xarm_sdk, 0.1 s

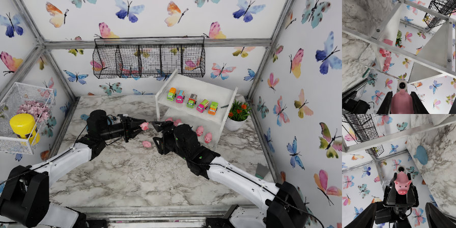R 297 -3 276, 67 68 -28, -37 -1 -93, 69. L 352 53 249, 40 -90 -18, 39 -1 92, 23. Camera -122 -61 893, 63 -1 -77, -1 -100 0
right.set_servo_cartesian([296.9, -3.0, 275.6, -106.5, 14.2, -48.7])
right.set_gripper_position(662)
left.set_servo_cartesian([352.1, 53.5, 248.5, 100.9, 20.3, 27.5])
left.set_gripper_position(224)

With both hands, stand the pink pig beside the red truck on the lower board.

right.set_servo_cartesian([303.2, 4.9, 271.3, -105.0, 17.5, -44.4])
right.set_gripper_position(669)
left.set_servo_cartesian([352.2, 53.5, 248.7, 100.6, 19.9, 27.5])
left.set_gripper_position(191)
